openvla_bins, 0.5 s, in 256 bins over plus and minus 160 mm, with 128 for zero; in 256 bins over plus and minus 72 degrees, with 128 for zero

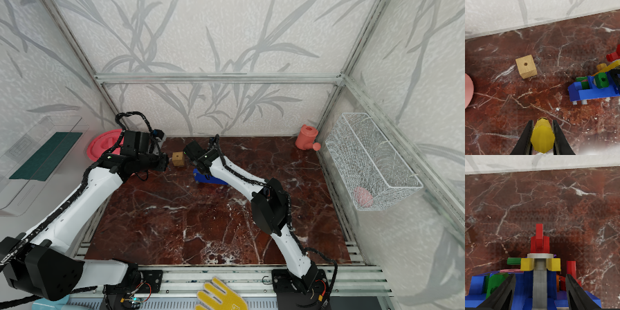R -82 35 821, 10 -4 99, 99 7 -10, 54. L -277 17 718, 14 -4 99, 98 17 -13, 17. Camera 797, 0 -64 -77

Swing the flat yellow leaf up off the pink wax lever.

128 126 127 129 127 128 147 128 128 128 128 128 128 30
